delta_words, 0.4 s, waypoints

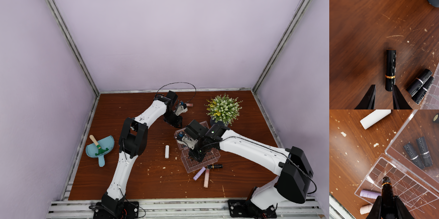R 122 764 332, -20 97 13, 54 0 84, 18. L 64 823 534, 46 89 -3, 66 -36 -66, 26. Camera 868, -2 78 63, 100 2 0

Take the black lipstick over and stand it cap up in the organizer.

R left 1 down 20 tipaway 0 close 18 L close 1
